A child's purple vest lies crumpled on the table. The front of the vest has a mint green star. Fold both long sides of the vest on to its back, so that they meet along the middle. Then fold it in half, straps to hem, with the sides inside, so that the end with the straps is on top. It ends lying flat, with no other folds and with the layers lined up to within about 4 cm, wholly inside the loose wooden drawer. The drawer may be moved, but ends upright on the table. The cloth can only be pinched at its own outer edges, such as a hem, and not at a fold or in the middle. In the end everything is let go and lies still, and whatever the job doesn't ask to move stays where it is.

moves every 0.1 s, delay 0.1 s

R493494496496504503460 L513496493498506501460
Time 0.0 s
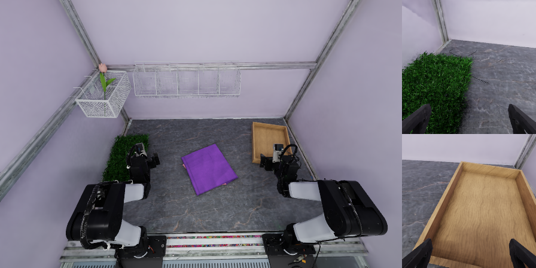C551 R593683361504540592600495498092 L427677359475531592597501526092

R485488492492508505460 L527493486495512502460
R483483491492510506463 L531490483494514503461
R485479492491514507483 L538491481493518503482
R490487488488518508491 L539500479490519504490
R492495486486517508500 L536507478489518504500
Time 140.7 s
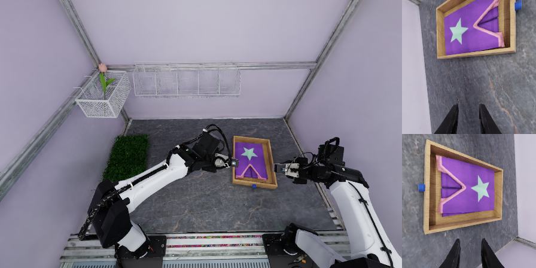C551 R588659328464575555511444582025 L521658337549576542486555418025

done
